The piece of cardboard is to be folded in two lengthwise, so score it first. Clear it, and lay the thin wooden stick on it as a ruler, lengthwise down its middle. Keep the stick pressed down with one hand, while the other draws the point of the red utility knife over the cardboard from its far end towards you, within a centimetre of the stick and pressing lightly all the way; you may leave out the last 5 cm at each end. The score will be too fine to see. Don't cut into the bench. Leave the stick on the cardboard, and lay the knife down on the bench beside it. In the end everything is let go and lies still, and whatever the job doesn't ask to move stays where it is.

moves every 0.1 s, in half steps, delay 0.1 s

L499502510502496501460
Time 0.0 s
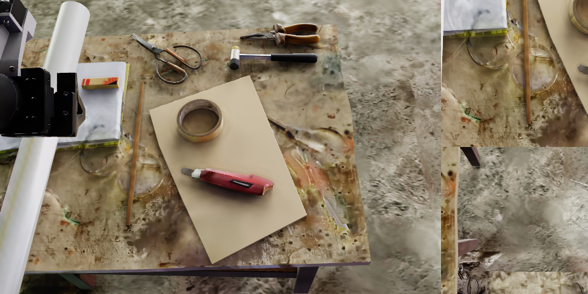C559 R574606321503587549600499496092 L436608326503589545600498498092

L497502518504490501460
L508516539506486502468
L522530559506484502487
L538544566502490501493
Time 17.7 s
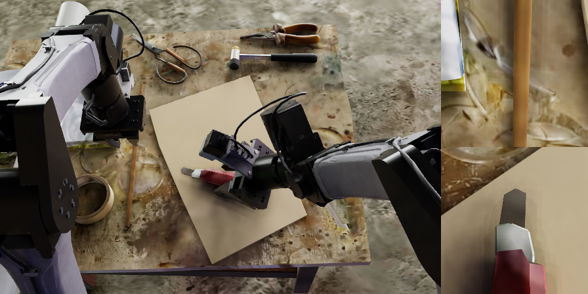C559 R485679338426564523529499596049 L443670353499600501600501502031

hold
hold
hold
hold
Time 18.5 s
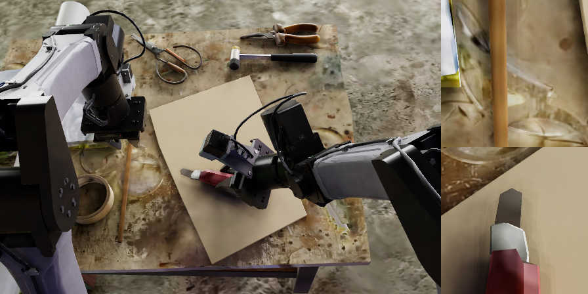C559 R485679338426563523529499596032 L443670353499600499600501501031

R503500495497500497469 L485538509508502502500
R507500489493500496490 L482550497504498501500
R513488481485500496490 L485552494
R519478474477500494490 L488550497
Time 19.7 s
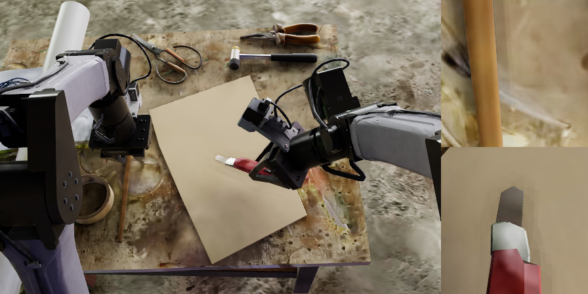C559 R502673340429569512541527587032 L443681351499600498600501498031

R558450532480516505490 L489530479491496502500
R545462526484512504490 L489532479491496502500
R536472522486508505490 L487532478491496502500
R530478520489508503490 L488534476491496502500
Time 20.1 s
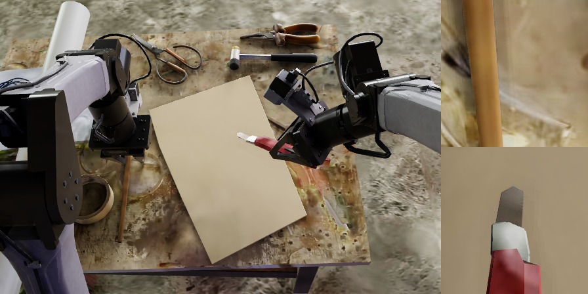C559 R510667347429569515549533581032 L443681351499600498600501498031

R526484519489506503490 L488534476491496502500
R520488511491504504490 L488534476491496502500
R517488513493504502490 L488534476491496502500
R515486512 L488534476491496502500
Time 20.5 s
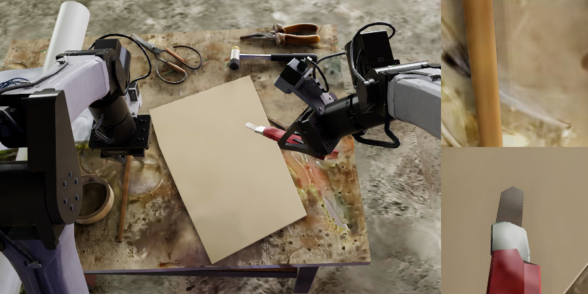C559 R514665350429569516551535578032 L443681351499600498600501498031

R514484518497504503490 L488534476491496502500
R515484521 L488534476491496502500
R515486521499504502490 L488534476491496502500
R514486518 L488534476491496502500
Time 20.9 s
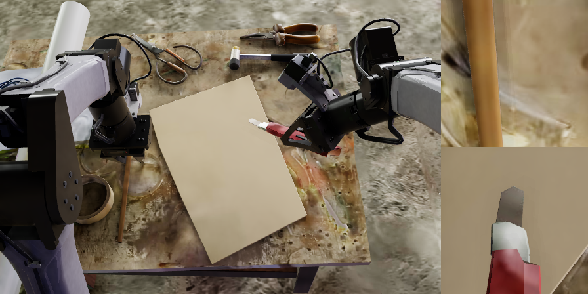C559 R515665351429569517552535577032 L443681351499600498600501498031

R511488513 L488534476491496502500
R510488511 L488534476491496502500
R508490508 L488534476491496502500
R509490506 L488534476491496502500
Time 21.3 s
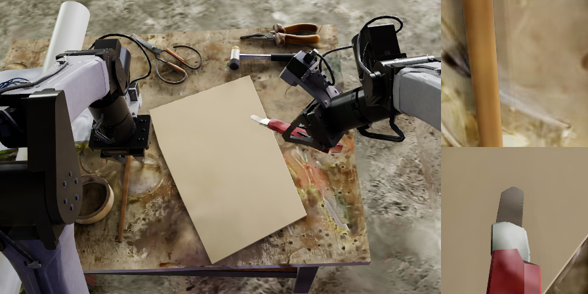C559 R516664352429568518553535577032 L443681351499600498600501498031

R509490506 L488534476491496502500
R509490506 L488534476491496502500
R507492506 L488534476491496502500
R502496501 L488534476491496502500
L488534476491496502500
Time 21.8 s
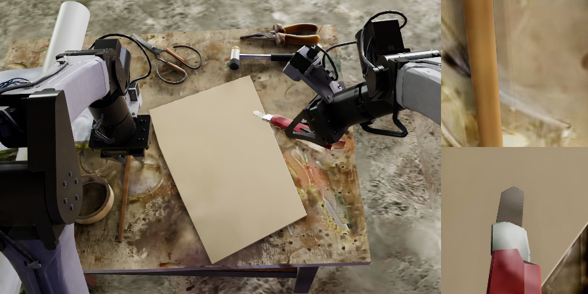C559 R517663354429568518554536577032 L443681351499600498600501498031

L488534476491496502500
L488534476491496502500
L488534476491496502500
L488534476491496502500
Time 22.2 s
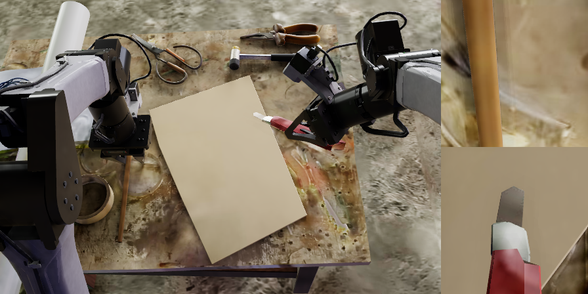C559 R517663353429568517553537576032 L443681351499600498600501498031

L488534476491496502500
R500500500496502501490 L491530479492498500500
R501500498491506502490 L493524480492498500500
R501500496479514503490 L497514489496500501469
R500500494466522503490 L500504500500500500469
R499498502457528505490 L496504499499500502488
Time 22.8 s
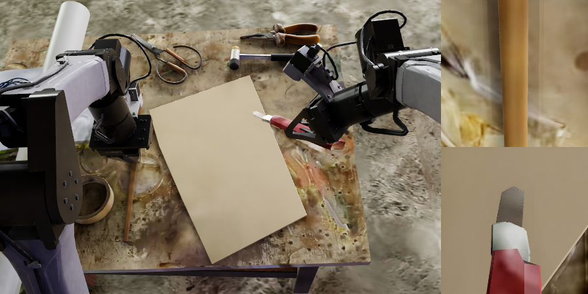C559 R517663353429568516554539574032 L444681351501600498600499498010

R498496506453532506490 L490504497499498504492
R498494508453532506490 L490500491497498503492
R498494506451534506490 L490496485495498505492
R498494506449534505490 L492480477491494504492
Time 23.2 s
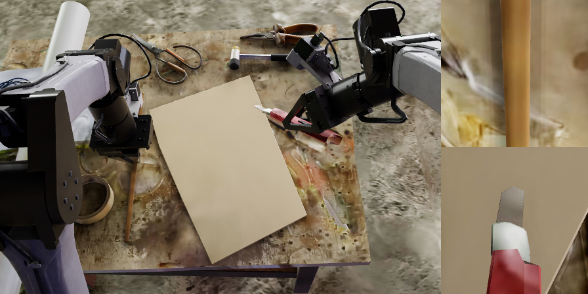C559 R516661356429569513562553559032 L444681351501600498600499498009

R498494506449534505490 L495464472486492505492
R499494504449534505490 L513446481493478504492
R499494504447534505490 L531434494501464504492
R499496502449532505490 L555440502505458505492
